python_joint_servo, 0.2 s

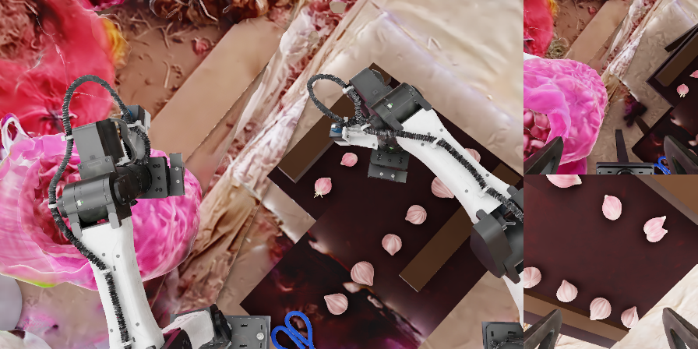R joints 37 127 119 -79 0 -42, 349 -43 138, 3 1 -100, 98 -19 3, 93. L joints 14 78 97 -85 5 12, 272 361 323, 42 1 -91, 1 -100 0, 94. Camera 5 -15 1280, 25 19 -95, 3 -98 -19
right.servo_j([0.652, 2.223, 2.069, -1.386, 0.008, -0.726])
right.gripper.move(0.093)
left.servo_j([0.237, 1.366, 1.697, -1.482, 0.093, 0.209])
left.gripper.move(0.094)

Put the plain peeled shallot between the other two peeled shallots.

right.servo_j([0.619, 2.129, 2.025, -1.412, 0.000, -0.783])
right.gripper.move(0.094)
